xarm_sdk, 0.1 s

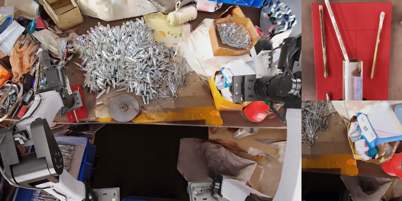R 278 -285 316, 48 -2 -88, -2 -100 2, 92. L 379 318 31, 27 10 -96, 27 -96 -2, 17. Camera 34 10 841, 39 -2 -92, -7 -100 0
right.set_servo_cartesian([277.9, -285.3, 315.6, 178.9, -28.4, -0.6])
right.set_gripper_position(850)
left.set_servo_cartesian([378.7, 318.4, 30.7, -178.7, -16.8, 15.0])
left.set_gripper_position(158)

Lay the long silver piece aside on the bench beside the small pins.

left.set_servo_cartesian([370.7, 276.9, 92.9, -179.8, -17.1, 5.0])
left.set_gripper_position(0)
